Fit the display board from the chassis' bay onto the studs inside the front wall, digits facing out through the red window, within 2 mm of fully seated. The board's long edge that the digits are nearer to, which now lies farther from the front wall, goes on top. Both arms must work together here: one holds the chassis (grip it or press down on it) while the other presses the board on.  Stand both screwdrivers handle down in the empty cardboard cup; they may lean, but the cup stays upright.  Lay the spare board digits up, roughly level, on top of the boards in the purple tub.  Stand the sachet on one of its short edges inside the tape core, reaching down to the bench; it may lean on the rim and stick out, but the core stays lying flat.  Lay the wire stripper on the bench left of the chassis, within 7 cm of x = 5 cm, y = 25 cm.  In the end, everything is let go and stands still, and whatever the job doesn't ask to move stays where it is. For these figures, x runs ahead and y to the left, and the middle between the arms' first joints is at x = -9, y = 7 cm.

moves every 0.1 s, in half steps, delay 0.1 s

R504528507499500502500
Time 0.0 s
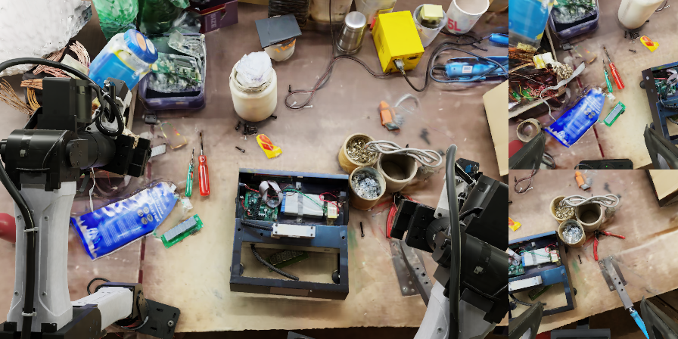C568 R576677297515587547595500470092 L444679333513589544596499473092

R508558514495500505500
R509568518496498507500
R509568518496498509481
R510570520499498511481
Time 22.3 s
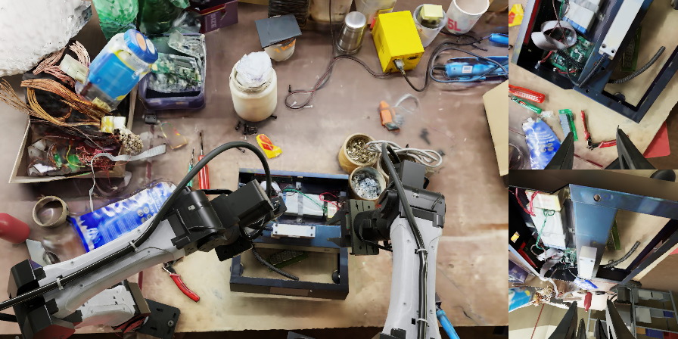C568 R541714301448585511498512401025 L496713300518596519537512408037

R525494516485532521500 L540552473504528514500
R526494518485534521500 L540558471504530515500
R527494518485536523500 L542560472506532515500
R525494516485534523500 L536558474506530515500
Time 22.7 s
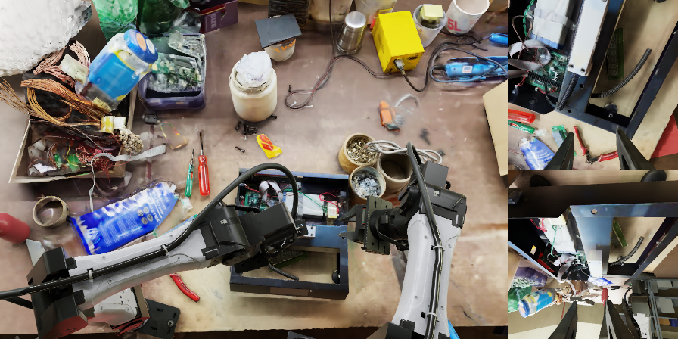C568 R548712303445582515481505402025 L505721294516597518521514403037

R525494516485534523500 L530560480506528515500
R523494517485532523500 L525558485507524511500
R521496515487530522500 L519556487507522511500
R514498513489524520500 L510546489505518511500
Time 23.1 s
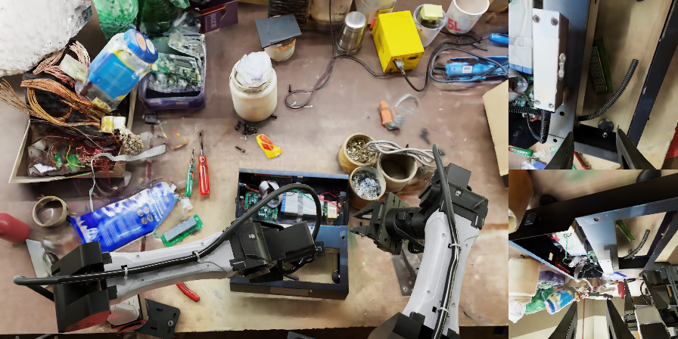C568 R554710305442579520464498407025 L511730291514597518507517402037

R503500510492516517500 L503540497505512509500
R496502509493510512500 L501538504504508507500
R494502508495506512500 L495536505502504506500
R493504506495506512500 L493534504502504506500
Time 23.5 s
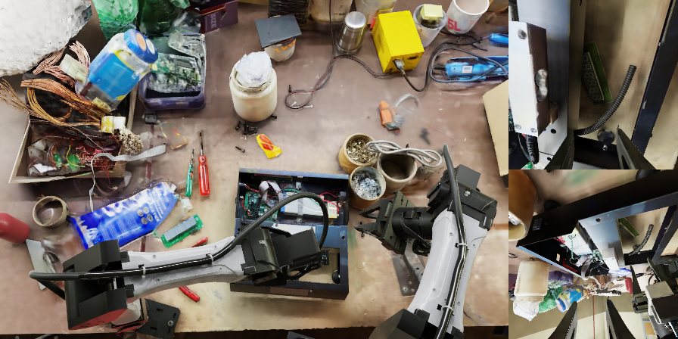C568 R555710305442578522461496408025 L513734291514597518504518402037

R493506506495504512500 L493530504502504506500
R493506506496504509500 L495530503502504506500
R493506506496504509500 L495532503502502506500
R493506504496504509500 L493530504
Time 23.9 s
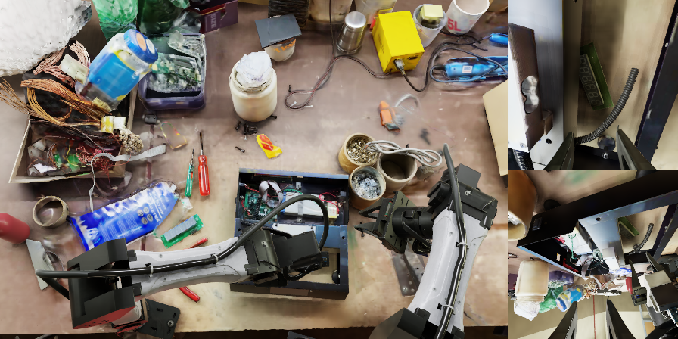C568 R555710305442578521461496408025 L513737291514597518503518402037

R493506504496504509500 L492524502
R493506504496504509500 L492518502
R493506504496504509500 L493514504
R493506504496504509500 L492514502
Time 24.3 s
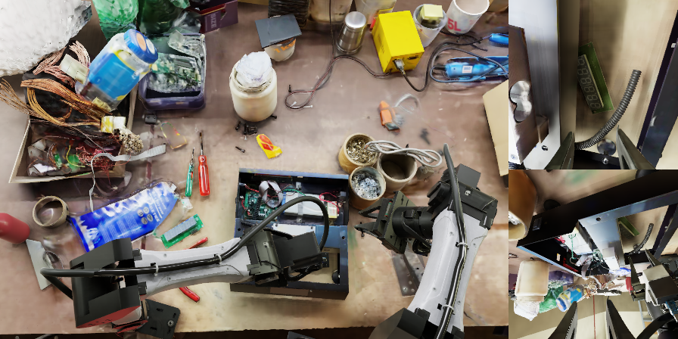C568 R555710306441578522460495408025 L513738291514597518503518402037

R493506504496504509500 L492514502
R495506503496502507500 L492514502
R496506501 L492514502
R498504501 L492514502
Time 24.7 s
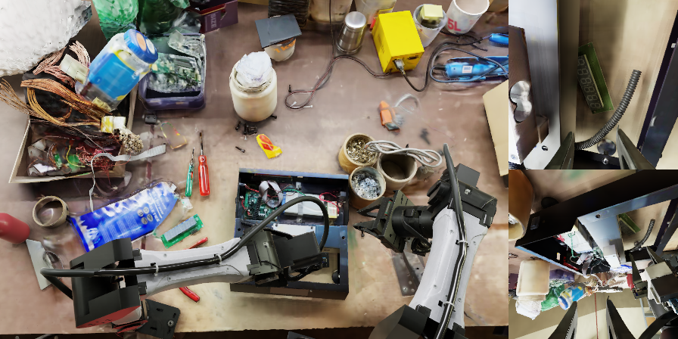C568 R554710306439577521459493409025 L513738291513597518503518402037

L492510502
L495506503
hold
hold
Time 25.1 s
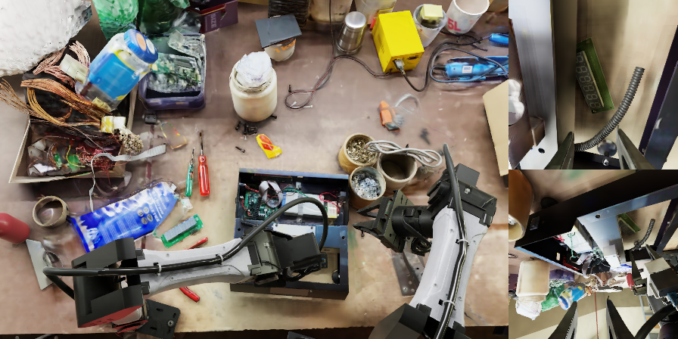C568 R554710306439576521459493409025 L512740291512598518502518402037

hold
hold
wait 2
L502514506501502487500
L500526508501504479500
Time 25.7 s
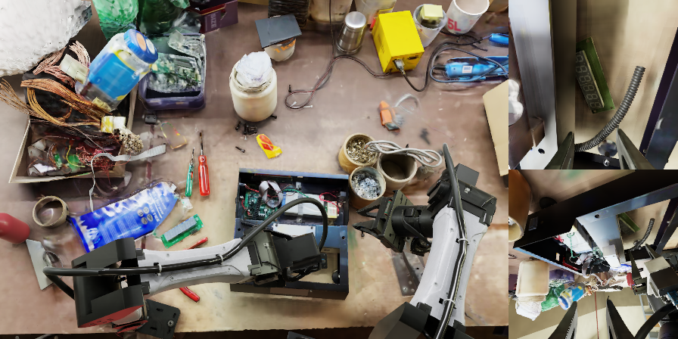C568 R554710306439576521459492409025 L514741292515597519502519402037

L491520505500504484500
L496506501498504486500
L508498500498504486500
L508502498496504486500
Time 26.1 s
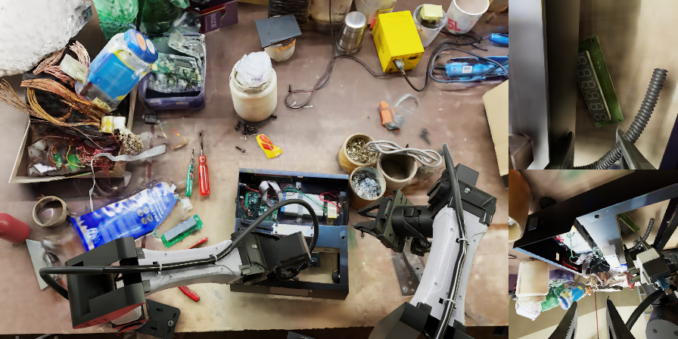C568 R554710306439576521459492409025 L512747293521595521502521402037

L505500497495504489500
L507500496496502493492
L508500498497502495492
L508504500497502495500
